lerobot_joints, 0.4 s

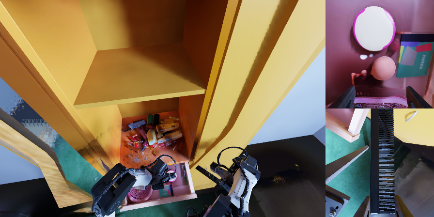R joints -50 72 46 -63 -8 -85, 140 -360 88, 12 7 -99, 58 -81 2, 32. L joints -46 112 48 -9 -2 43, 251 -21 -52, 24 -19 -95, -97 -5 -23, 69. Camera -51 -45 892, 70 -4 -71, -10 -99 -3
{"right_j1.pos": -50.0, "right_j2.pos": 71.6, "right_j3.pos": 46.3, "right_j4.pos": -63.3, "right_j5.pos": -8.0, "right_j6.pos": -85.4, "right_grip.pos": 34, "left_j1.pos": -46.2, "left_j2.pos": 111.9, "left_j3.pos": 48.3, "left_j4.pos": -8.7, "left_j5.pos": -2.1, "left_j6.pos": 42.7, "left_grip.pos": 74}

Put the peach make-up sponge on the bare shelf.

{"right_j1.pos": -50.4, "right_j2.pos": 71.3, "right_j3.pos": 46.1, "right_j4.pos": -64.6, "right_j5.pos": -8.4, "right_j6.pos": -85.6, "right_grip.pos": 23, "left_j1.pos": -46.8, "left_j2.pos": 117.2, "left_j3.pos": 48.5, "left_j4.pos": -3.3, "left_j5.pos": -2.1, "left_j6.pos": 42.1, "left_grip.pos": 75}
